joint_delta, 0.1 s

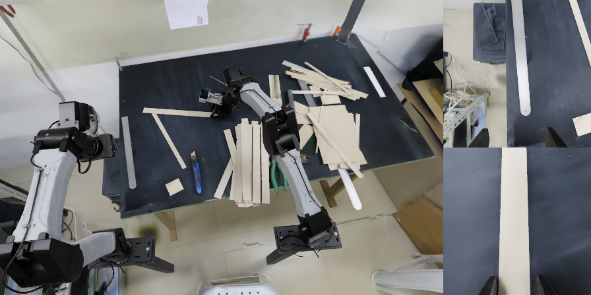R joints 19 154 136 -51 -32 -55, 524 -24 14, 11 61 -79, 99 -17 0, 35. L joints 2 70 69 -65 -2 -5, 275 319 203, 39 5 -92, 12 -99 0, 49. Camera -128 -24 912, 47 -2 -88, -7 -100 -1

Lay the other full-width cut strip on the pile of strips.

R500500500501500500498 L500500500500500500501
